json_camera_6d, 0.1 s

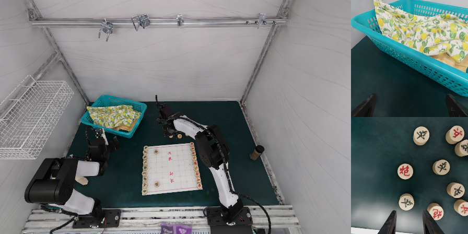R -24 92 993, -7 29 95, 97 -22 13, 35. L -391 130 926, -23 -40 89, 97 -20 16, 93. Camera 872, 0 -64 -77
{"right": {"position": [-0.024, 0.092, 0.993], "rotation": [-0.244, -0.931, 0.271, 0.968, -0.215, 0.132], "gripper": 0.035}, "left": {"position": [-0.391, 0.130, 0.926], "rotation": [-0.115, -0.894, -0.433, 0.966, -0.201, 0.160], "gripper": 0.093}}

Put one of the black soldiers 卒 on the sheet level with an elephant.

{"right": {"position": [-0.032, 0.087, 1.000], "rotation": [-0.251, -0.934, 0.254, 0.960, -0.206, 0.192], "gripper": 0.035}, "left": {"position": [-0.391, 0.130, 0.926], "rotation": [-0.113, -0.894, -0.433, 0.967, -0.200, 0.160], "gripper": 0.093}}
